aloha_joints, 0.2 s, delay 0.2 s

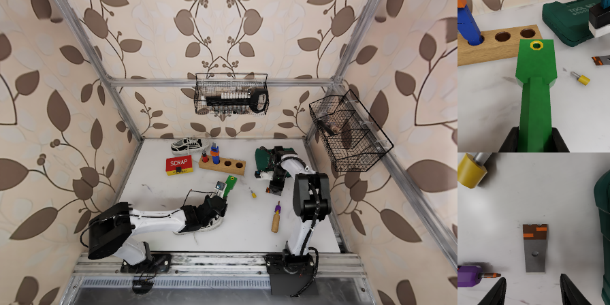R joints 3 109 78 -60 2 -69, 342 -287 61, -2 -2 -100, 95 -31 -1, 54. L joints -64 90 44 6 -31 -24, 254 -16 122, 75 -36 -55, -43 -90 1, 28. Camera -123 -57 912, 63 1 -77, 1 -100 -1
[-1.123, 1.564, 0.761, 0.100, -0.550, -0.410, 0.30, 0.057, 1.905, 1.363, -1.047, 0.031, -1.197, 0.58]

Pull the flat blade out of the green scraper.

[-1.123, 1.564, 0.761, 0.100, -0.550, -0.410, 0.00, 0.025, 1.861, 1.379, -1.083, 0.021, -1.227, 0.59]
